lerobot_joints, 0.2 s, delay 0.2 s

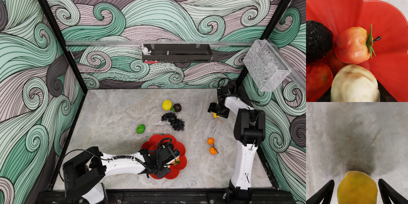R joints -5 131 100 -41 7 20, 506 -368 22, 30 -15 -94, -44 -90 0, 80. L joints -64 91 46 -20 -6 -1, 161 3 40, 27 -34 -90, -88 -47 -9, 59. Camera -119 59 883, 64 0 -76, 0 -100 0
{"right_j1.pos": -4.7, "right_j2.pos": 131.4, "right_j3.pos": 100.2, "right_j4.pos": -41.2, "right_j5.pos": 7.3, "right_j6.pos": 20.4, "right_grip.pos": 85, "left_j1.pos": -63.8, "left_j2.pos": 91.0, "left_j3.pos": 45.9, "left_j4.pos": -20.2, "left_j5.pos": -5.5, "left_j6.pos": -1.0, "left_grip.pos": 63}

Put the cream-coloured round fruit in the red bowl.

{"right_j1.pos": -4.7, "right_j2.pos": 131.4, "right_j3.pos": 100.2, "right_j4.pos": -41.2, "right_j5.pos": 7.2, "right_j6.pos": 20.4, "right_grip.pos": 21, "left_j1.pos": -63.8, "left_j2.pos": 91.3, "left_j3.pos": 46.6, "left_j4.pos": -21.2, "left_j5.pos": -5.5, "left_j6.pos": -0.9, "left_grip.pos": 76}
